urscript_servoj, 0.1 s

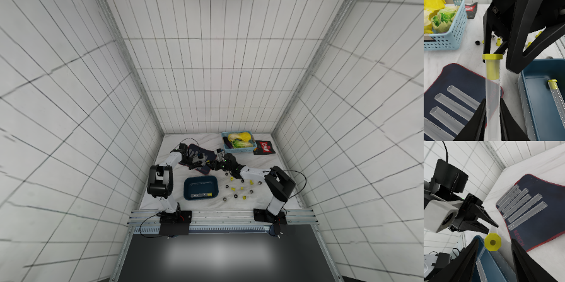R joints 50 102 55 25 -20 39, 317 88 148, 38 85 -35, 52 -51 -68, 53. L joints -4 99 66 -46 50 78, 320 149 116, 5 -77 -63, -100 -6 -1, 18. Camera -126 69 923, 64 0 -76, -1 -100 0
servoj([0.8782, 1.7848, 0.9573, 0.4363, -0.3465, 0.6741]) # right
rq_move(108) # right
servoj([-0.0785, 1.7327, 1.1464, -0.8074, 0.8734, 1.3534]) # left
rq_move(204) # left

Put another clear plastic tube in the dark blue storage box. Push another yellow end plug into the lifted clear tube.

servoj([0.8546, 1.7018, 0.8922, 0.4235, -0.3683, 0.6643]) # right
rq_move(106) # right
servoj([-0.0772, 1.7183, 1.1584, -0.8421, 0.8729, 1.3615]) # left
rq_move(242) # left
